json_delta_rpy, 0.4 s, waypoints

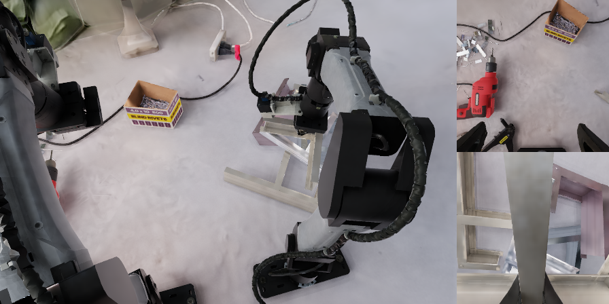R 270 -252 148, 17 1 -99, 89 -42 15, 15. L 270 201 313, 47 -2 -88, -2 -100 1, 93. Camera -123 31 712, 55 -15 -82, -26 -96 0

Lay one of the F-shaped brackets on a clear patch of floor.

{"right": {"position": {"x": 8.4, "y": 52.7, "z": 36.4}, "rotation": {"roll": 2.7, "pitch": -0.2, "yaw": -19.6}, "grip": 0.00}}
